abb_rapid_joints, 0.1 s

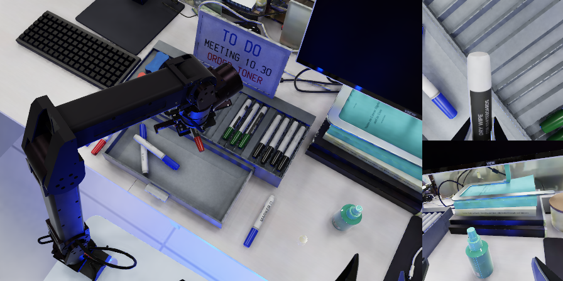R joints 12 1 1 -2 1 10, 241 -256 164, 98 19 -8, 18 -97 -17, 88. L joints -23 103 90 -70 -17 -73, 354 205 121, 15 21 -97, 77 -64 -2, 14. Camera 25 -26 867, 38 21 -90, 48 -88 0
T_ROB_R: MoveAbsJ [11.8,0.6,1.1,-1.9,1.5,9.8], vmax, fine, tool0;
T_ROB_R: g_MoveTo 87.6;
T_ROB_L: MoveAbsJ [-23.4,103.2,90.0,-69.7,-16.7,-73.1], vmax, fine, tool0;
T_ROB_L: g_MoveTo 14.3;

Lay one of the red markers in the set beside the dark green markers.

T_ROB_L: MoveAbsJ [-22.6,105.3,92.7,-66.5,-15.2,-60.3], vmax, fine, tool0;
T_ROB_L: g_MoveTo 0.0;
